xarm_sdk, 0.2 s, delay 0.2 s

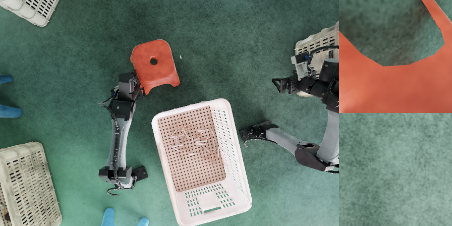R 278 -442 308, 44 0 -90, 3 -100 1, 93. L 491 151 161, 46 -33 -82, 88 2 48, 93. Camera 351 86 985, -7 -3 -100, -34 -94 5
right.set_servo_cartesian([278.4, -441.9, 307.8, 179.3, -25.8, 2.1])
right.set_gripper_position(850)
left.set_servo_cartesian([490.6, 150.7, 161.2, 149.9, 17.6, 81.6])
left.set_gripper_position(850)

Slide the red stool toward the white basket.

left.set_servo_cartesian([489.1, 137.4, 150.5, 151.2, 17.9, 81.0])
